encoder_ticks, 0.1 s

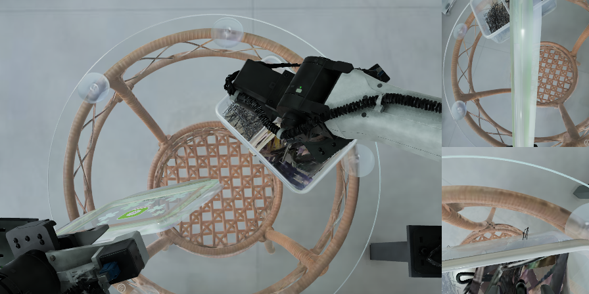R joints 61 109 76 -65 15 115, 187 -150 63, 16 -24 -96, -80 -60 2, 29. L joints -111 71 73 -73 -37 -29, 7 135 250, 47 -46 -76, -88 -34 -33, 11. Camera -8 -6 854, 20 1 -98, 2 -100 -1
2743,3284,2908,1309,2216,3356,29,786,2857,2880,1217,1629,1715,11

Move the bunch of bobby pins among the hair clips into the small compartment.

2735,3292,2876,1367,2215,3346,29,786,2857,2880,1217,1629,1715,0
